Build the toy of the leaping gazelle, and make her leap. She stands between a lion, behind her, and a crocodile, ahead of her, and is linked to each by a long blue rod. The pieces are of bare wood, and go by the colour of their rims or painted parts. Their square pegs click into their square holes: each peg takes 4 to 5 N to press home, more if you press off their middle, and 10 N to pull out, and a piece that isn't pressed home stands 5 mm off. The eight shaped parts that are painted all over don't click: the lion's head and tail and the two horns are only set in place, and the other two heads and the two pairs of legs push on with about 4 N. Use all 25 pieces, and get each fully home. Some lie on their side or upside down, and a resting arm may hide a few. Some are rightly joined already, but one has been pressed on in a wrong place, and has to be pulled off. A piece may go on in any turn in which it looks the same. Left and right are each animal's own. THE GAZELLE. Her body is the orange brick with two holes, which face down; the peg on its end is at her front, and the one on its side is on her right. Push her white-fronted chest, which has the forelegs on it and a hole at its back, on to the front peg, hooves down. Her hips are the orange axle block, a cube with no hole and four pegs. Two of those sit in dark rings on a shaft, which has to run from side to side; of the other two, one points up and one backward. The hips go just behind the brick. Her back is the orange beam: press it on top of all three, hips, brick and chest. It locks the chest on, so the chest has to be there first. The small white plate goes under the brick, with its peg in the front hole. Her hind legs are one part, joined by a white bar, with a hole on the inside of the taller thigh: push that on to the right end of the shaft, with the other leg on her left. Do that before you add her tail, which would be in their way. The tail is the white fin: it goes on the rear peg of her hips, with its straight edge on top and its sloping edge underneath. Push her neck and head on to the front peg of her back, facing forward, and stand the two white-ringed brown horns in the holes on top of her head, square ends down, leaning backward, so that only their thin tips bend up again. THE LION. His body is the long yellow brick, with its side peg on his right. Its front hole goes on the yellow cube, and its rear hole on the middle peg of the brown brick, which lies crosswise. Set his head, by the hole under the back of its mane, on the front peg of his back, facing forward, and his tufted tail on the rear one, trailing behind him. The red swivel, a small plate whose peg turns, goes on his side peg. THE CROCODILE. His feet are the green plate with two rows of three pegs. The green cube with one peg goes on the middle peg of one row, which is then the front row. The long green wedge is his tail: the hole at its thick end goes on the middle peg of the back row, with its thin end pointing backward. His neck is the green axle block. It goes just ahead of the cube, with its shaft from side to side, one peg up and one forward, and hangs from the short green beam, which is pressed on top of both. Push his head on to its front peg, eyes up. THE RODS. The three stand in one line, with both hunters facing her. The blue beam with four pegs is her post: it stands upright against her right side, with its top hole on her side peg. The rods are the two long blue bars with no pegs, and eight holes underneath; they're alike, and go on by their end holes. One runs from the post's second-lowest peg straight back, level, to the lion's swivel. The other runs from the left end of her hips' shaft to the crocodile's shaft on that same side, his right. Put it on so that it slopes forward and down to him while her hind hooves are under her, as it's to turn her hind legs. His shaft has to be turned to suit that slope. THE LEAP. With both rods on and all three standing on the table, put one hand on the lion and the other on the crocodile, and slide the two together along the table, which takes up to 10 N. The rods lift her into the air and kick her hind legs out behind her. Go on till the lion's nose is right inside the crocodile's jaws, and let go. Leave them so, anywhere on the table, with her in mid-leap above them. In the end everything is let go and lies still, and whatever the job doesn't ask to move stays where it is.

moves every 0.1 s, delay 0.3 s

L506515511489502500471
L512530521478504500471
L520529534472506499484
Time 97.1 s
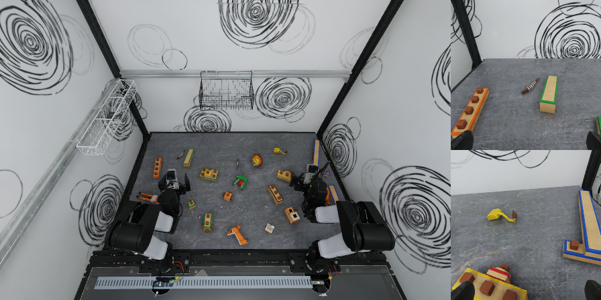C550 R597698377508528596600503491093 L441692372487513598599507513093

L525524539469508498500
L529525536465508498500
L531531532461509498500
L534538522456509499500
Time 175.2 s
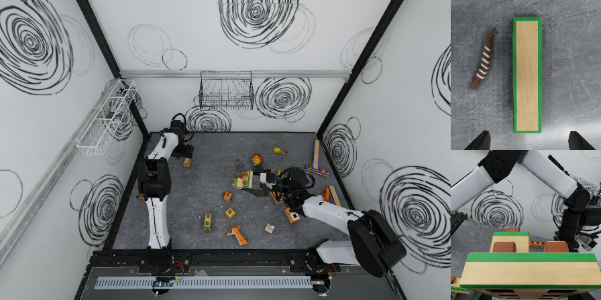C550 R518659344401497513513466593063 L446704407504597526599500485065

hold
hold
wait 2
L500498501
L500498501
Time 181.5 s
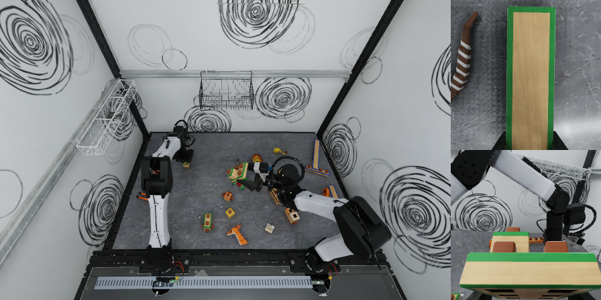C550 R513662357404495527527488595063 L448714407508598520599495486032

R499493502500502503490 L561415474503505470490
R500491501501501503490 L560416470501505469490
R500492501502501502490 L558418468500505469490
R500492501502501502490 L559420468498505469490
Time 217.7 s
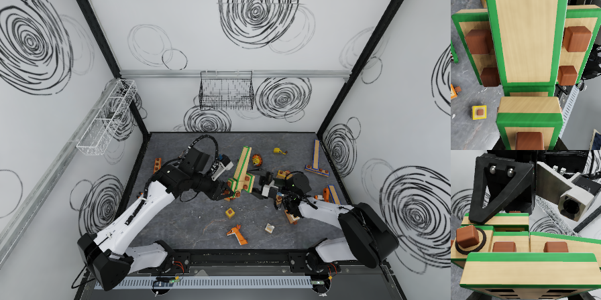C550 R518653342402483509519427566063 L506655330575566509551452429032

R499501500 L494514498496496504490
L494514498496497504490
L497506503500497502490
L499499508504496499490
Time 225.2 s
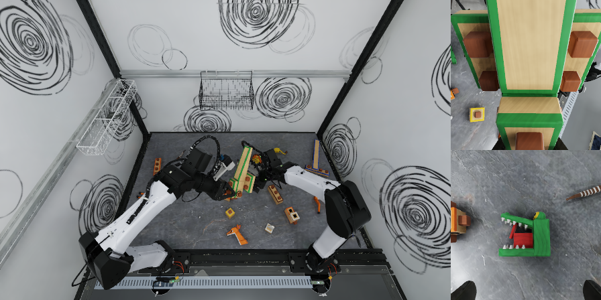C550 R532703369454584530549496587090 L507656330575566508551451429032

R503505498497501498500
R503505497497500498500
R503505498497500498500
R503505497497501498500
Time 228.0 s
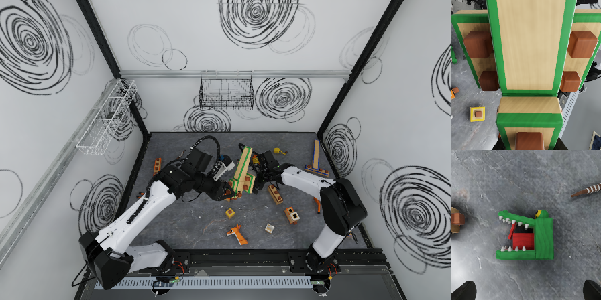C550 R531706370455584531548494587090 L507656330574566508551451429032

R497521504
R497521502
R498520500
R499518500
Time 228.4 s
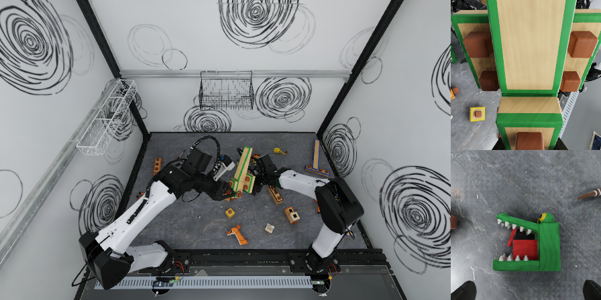C550 R529710371454582534548490587090 L507656330574566508551451429032

R499517501
R499517501
R499517500
R500514500
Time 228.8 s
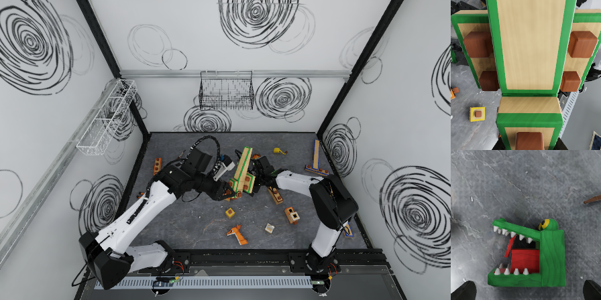C550 R527714372454582534547490588090 L507656330574566508551451429032

R501510500
R502508500
R502508499
R502508499
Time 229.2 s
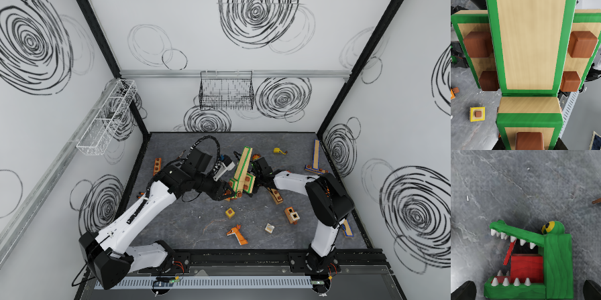C550 R526716372454582534546490588090 L507656330574566508551451429032

R502508499
R503508498
R503508498
R503508498
R503508499
R503508499
R502508499
R502506499
R502505499
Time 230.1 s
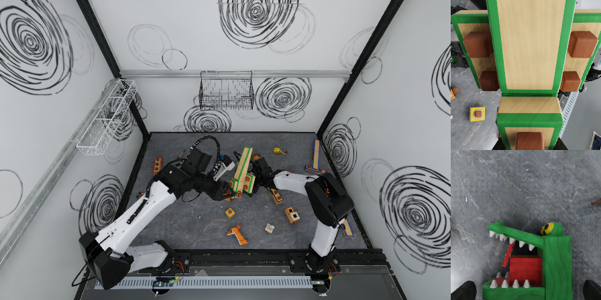C550 R526717372454582534547490588090 L507656330574566508551451429032

R502505499
R502505499
R502505499
R502505499
R502504499
R501502499
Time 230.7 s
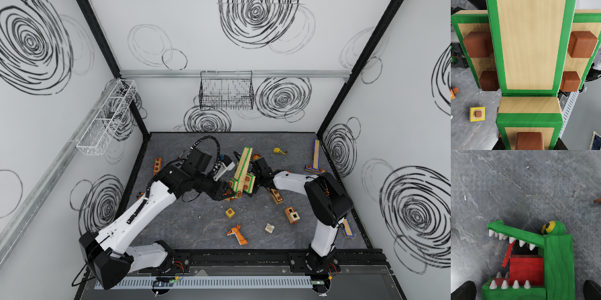C550 R526717372455583534547490588090 L507656330574566508551451429032

hold
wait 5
R501501500500500500462
R501501500501500500462
R501501500500500500480
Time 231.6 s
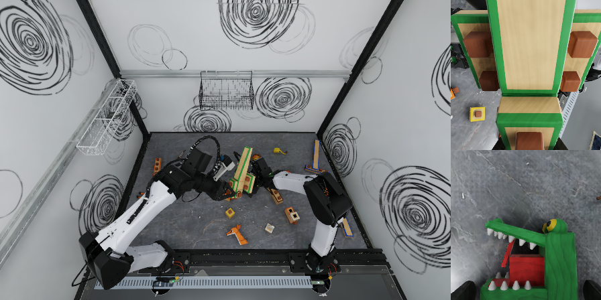C550 R526718372455583533547491588090 L507656330574566508551451429032

R501501499500500500487
R501501499500500500487
R501501499500500500487
hold
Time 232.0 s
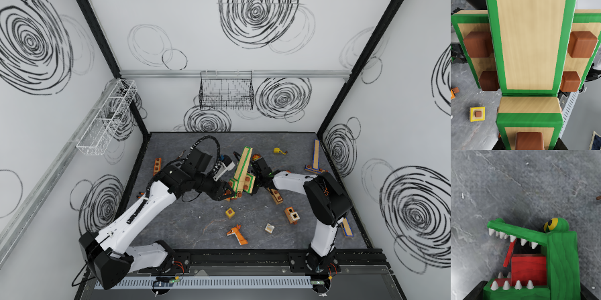C550 R526718372455583533548490587067 L507656330574566508551451429032

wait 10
R502494497499500499490 L498494511495497498490
R503486495498499499490 L495488522491494497490
R498473494500496501490 L491479539488491494490
R493460495502492503490 L488470548488488491490
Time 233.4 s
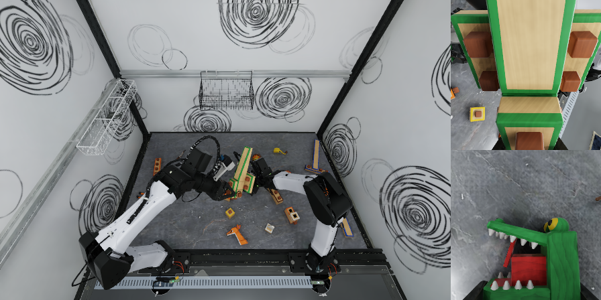C550 R526718372455583534548490587067 L507656330574566508551451430032

R478443496510483510490 L484467551488488489490
R464429497517475516490 L482469549488489489490
R457422490523468521490 L479474549490490488490
R454419484527463523490 L476479548492490488490
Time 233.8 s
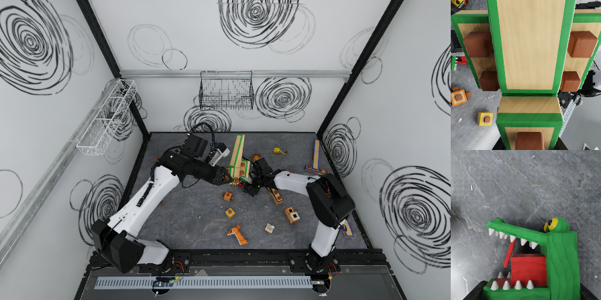C550 R527714370454583531544491589067 L503651347576564512558442443032

R456418479530462524490 L480493536495492490490
R461421472531461523490 L485504527498494492490
R467425466531463522490 L496510507499498494490
R471427463532464521490 L503514495499500496490
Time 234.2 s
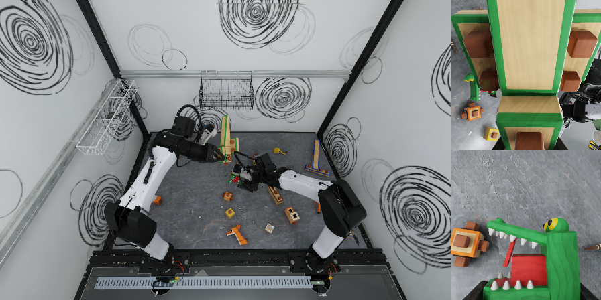C550 R518698368436570531523480595067 L496647363578560517560434455032

R478435466528470519490 L504510487499501497490
R484442470524475516490 L505500483501501497490
R490458479517483512490 L504489488504501496490
R493471486511489508490 L504486492504501497490
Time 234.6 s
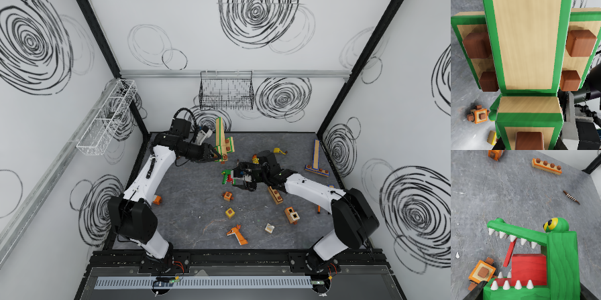C550 R509681360417551523498456590067 L494655367579559517561430463032

R495479490507493506490 L504487496504501497490
R496482492506495505490 L504490497503501497490
R497483493505495505490 L503490497502501497490
R497482494505496505490 L503490496502501497490
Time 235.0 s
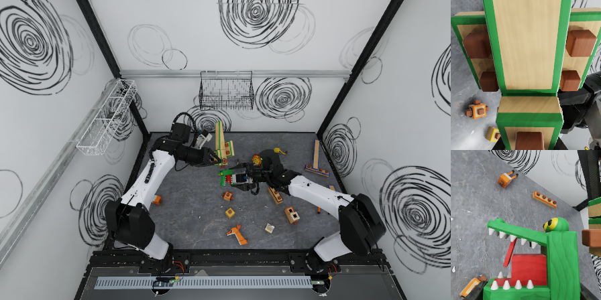C550 R507673356410541517490444582067 L494656364579559518561430463032

R497481494505496505490 L503490496502502498490
R497481495505496505490 L503490496502502498490
R497481495505496504490 L503490496502502497490
R497481495504496504490 L503490496502502497490
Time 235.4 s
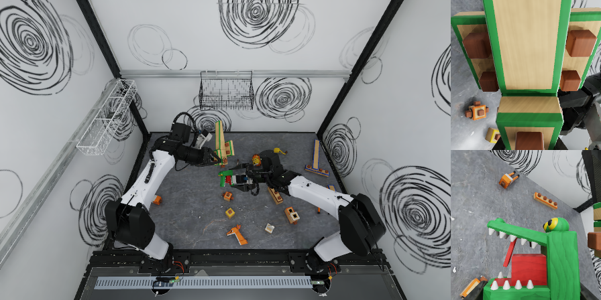C550 R506673355410541517489443582067 L494656364579559518560430462032

R497481495504496504490 L503490496502502498490
R497481495504496504490 L503490496502502498490
R497481495504496504490 L503490496502502498490
R497481495504496505490 L503490496502502497490
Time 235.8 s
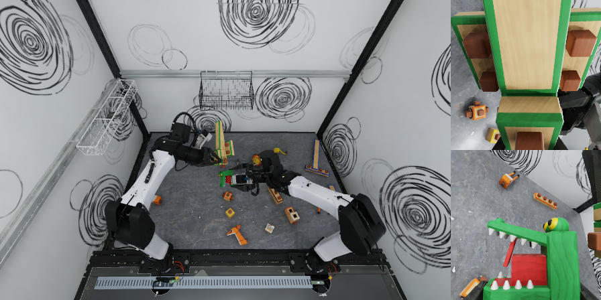C550 R506673355410541517489443581067 L494656364579558518560430462032

R497481495504496505490 L503490496502502497490
R497481495504496504490 L503490496502501498490
R497481495504497504490 L503491496502501498490
R497481495504497504490 L503491496502501498490
R497481495504497504490 L502491497502501498490
R497481495504497504490 L502491497502501498490
R497481495504497504490 L502491497502501498490
R497482496504497504490 L502491497502501498490
R498486498503497503490 L502491497502501498490
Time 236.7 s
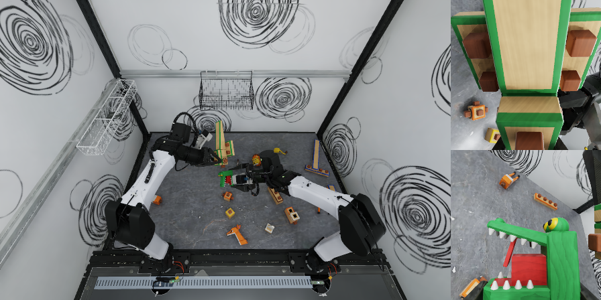C550 R506673355410541516489443581067 L494656364579558518560430462032

R498491500502498502490 L502491497502501498490
R498493501 L502492497
R498493502 L502494498
R498493502 L501497500
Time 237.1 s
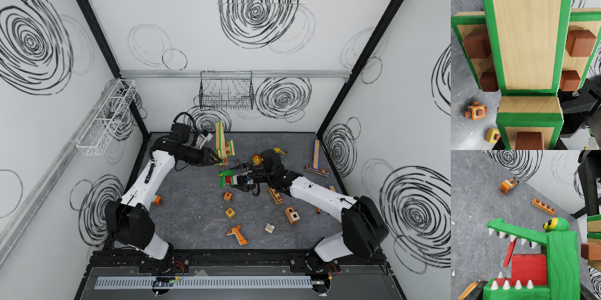C550 R506670353409538515488441580067 L494655364580558518560429462032

R498493502
R498493502
R498493502
R499495502
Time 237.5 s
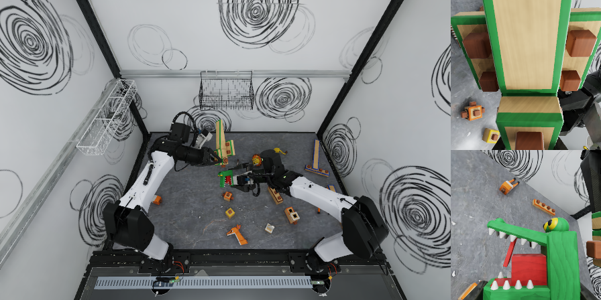C550 R506670353409538515488441580067 L494654363580557518559429461032

R499498501
hold
hold
hold
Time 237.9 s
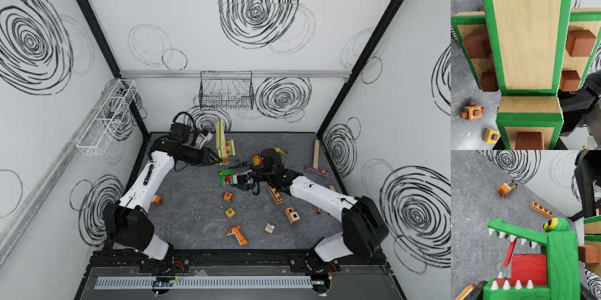C550 R506668354408537515488440579067 L494654363580557518559429461032

L498497506505500499490
L495495510510499498490
L495495509510499498490
L496498505507500499490
L495501503503500500490
L497506499
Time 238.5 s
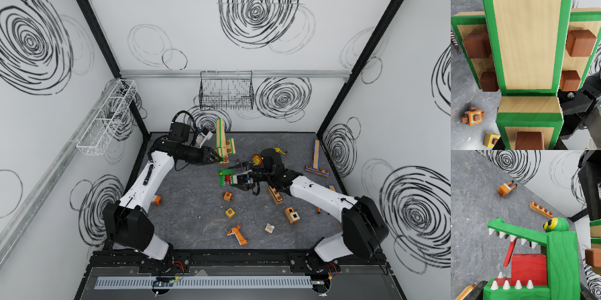C550 R505668354408537515488440579067 L495652365582554521557430456032

L498508496499501501490
L499509493
L500510491498502501490
L501511489497502501490
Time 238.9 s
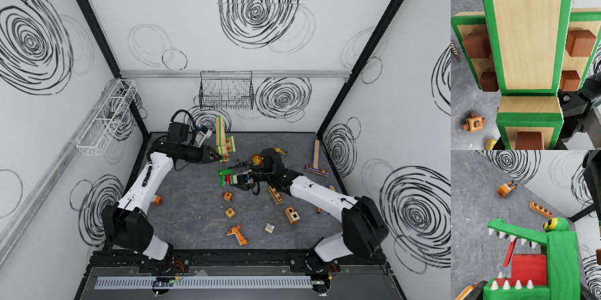C550 R505668354408537515488439579067 L495651365582552522556431455032

L501511489497502501490
L501511490497502501490
L501509491497502501490
L500508493498502501490
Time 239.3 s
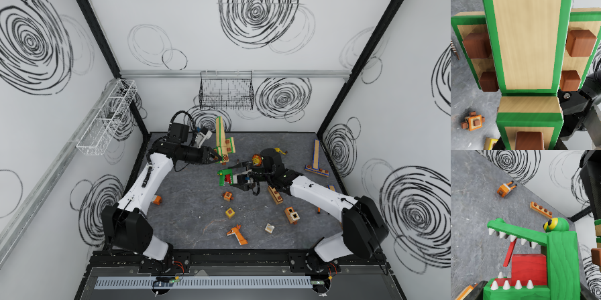C550 R505668354408537515488439579067 L495651364582553521556430455032

L499508494498501501490
L499508494498501501490
L499509494498501502490
L499509494498501502490
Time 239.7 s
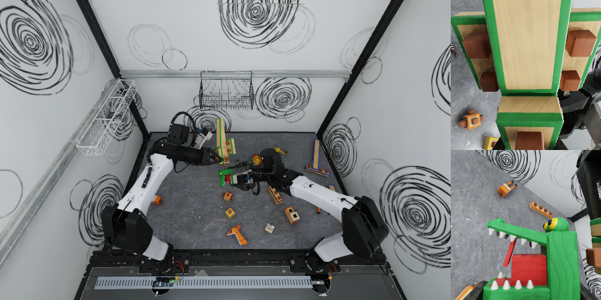C550 R505668354408537515488440579067 L495652363583552520555430455032

L499508494
L499509494498501502490
L499509494498501502490
L499508494498501502490
L499508494498501502490
L499508494
L499508494
L499508494
L499508495
L499507496
L499504498
L499503499
L499502499
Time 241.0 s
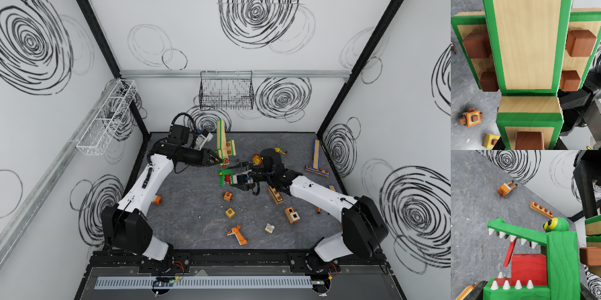C550 R505668354408537515488440579067 L495653362582553519556430456032

L499502499
L499502499
L499503500
L499503500
L499503500
L499502500
hold
L498503501
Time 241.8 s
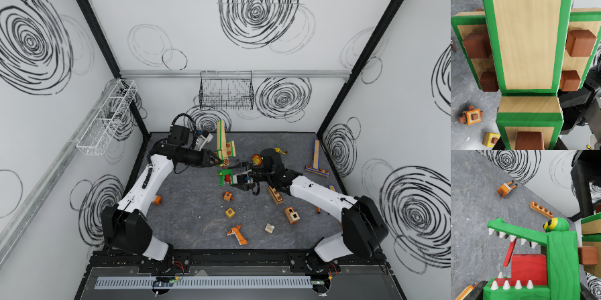C550 R505668354408537515488440579067 L495654361582554518556430456032

L497504502
L498504501
L499504500499500500490
L500504499
L500502499499501500490
L500502499
L501501498
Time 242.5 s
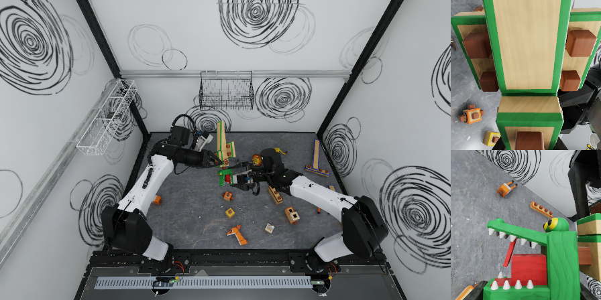C550 R505668354408537515488440579067 L495655361582554518556430456032

L501502498
L501502497499501500490
L501502497
L501502497
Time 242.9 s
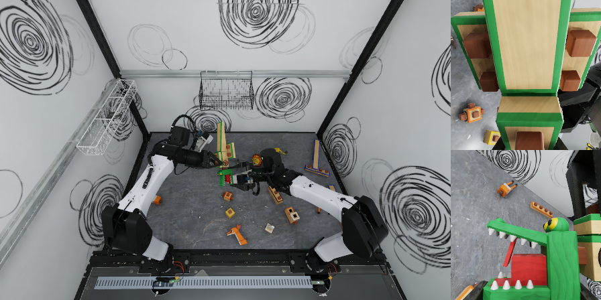C550 R505669354408537515488440579067 L495655361582554517556430456032

L499506499499498501490
L497510500499495502490
L502503499500498500490
R500498500 L505495499501500497490
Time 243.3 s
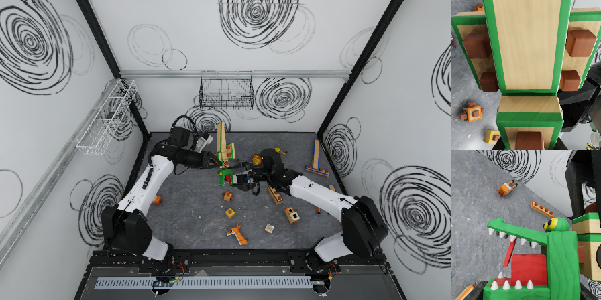C550 R505669354408537515488440579067 L495655360582555517556430456032

R500497501 L505493498500501497490
R500497501 L505491496499501496490
R500497501 L503495498499500498490
R500498501 L501498500499499499490
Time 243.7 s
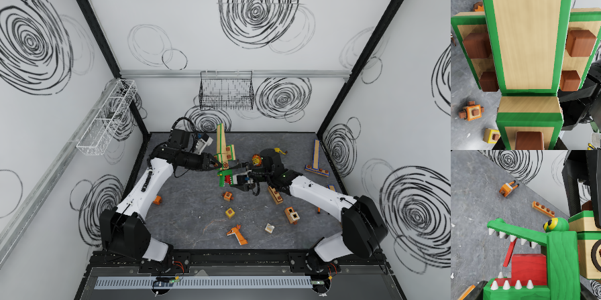C550 R505669353408538514488441579067 L495656359582554518556430456032

R501498502 L499500501498498500490
R501498501 L498503502498497501490
R500498501 L497504503498497501490
L500502502499498500490
R500498501 L502500502499499499490
R501498501 L502500502
R501498501 L502500502
R500498501 L501500502
L501500502
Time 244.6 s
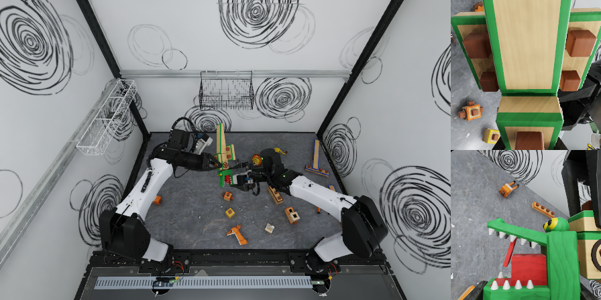C550 R505669353408538514488440579067 L494656359582554518556430456032

R500498501 L502500502
R500498501 L502500502
R500498501 L501500502
R500498501 L501500502
R501498502 L502500502
R501498501 L502500502
R500498501 L502500502
L501500502
L502500502
R501499501 L501500502
R501498501 L501500502
L501500501
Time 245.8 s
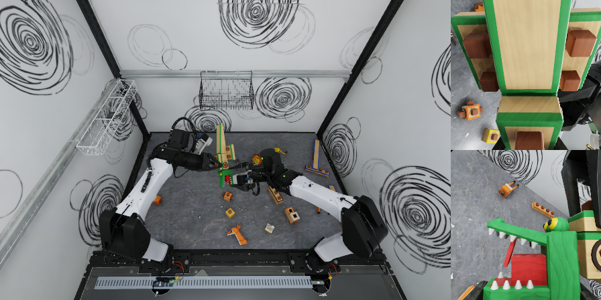C550 R505669353408537514488440579067 L494656359582554518556429457032

L502500501
L502500501
L501500501
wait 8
R500490507504502503490 L502507490495502500490
R500481515507505505490 L503514480490503501490
